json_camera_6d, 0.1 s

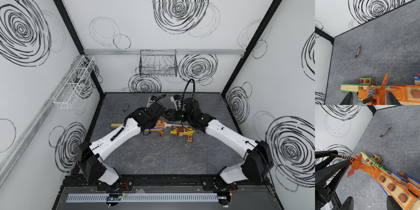R 43 53 771, -81 -4 58, 58 3 81, 40. L -78 40 777, -25 -24 94, 88 35 32, 39. Camera 886, 1 -64 -77
{"right": {"position": [0.043, 0.053, 0.771], "rotation": [0.051, -0.999, 0.001, 0.579, 0.031, 0.815], "gripper": 0.040}, "left": {"position": [-0.078, 0.040, 0.777], "rotation": [0.410, -0.904, -0.123, 0.879, 0.355, 0.320], "gripper": 0.039}}

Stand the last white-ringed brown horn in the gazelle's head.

{"right": {"position": [0.043, 0.053, 0.771], "rotation": [0.051, -0.999, 0.001, 0.579, 0.031, 0.814], "gripper": 0.042}, "left": {"position": [-0.078, 0.041, 0.775], "rotation": [0.411, -0.903, -0.122, 0.878, 0.357, 0.318], "gripper": 0.040}}
